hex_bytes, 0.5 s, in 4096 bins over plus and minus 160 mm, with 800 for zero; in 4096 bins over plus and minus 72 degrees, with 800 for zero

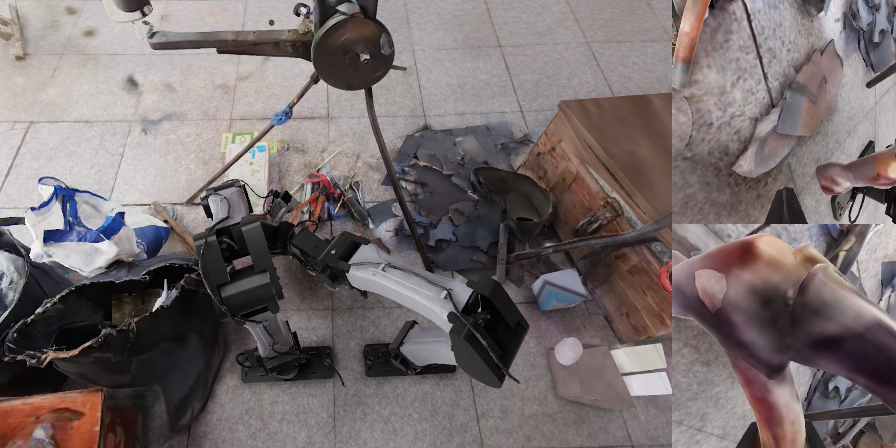R 62 795 328, 30 82 49, 40 -57 72, 24. L -75 823 368, 72 70 2, 68 -70 -21, 0. Camera 905, 1 88 47, 100 -1 0

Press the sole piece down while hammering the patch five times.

AA05E17259A88E963FFFF91277D63373B878581800
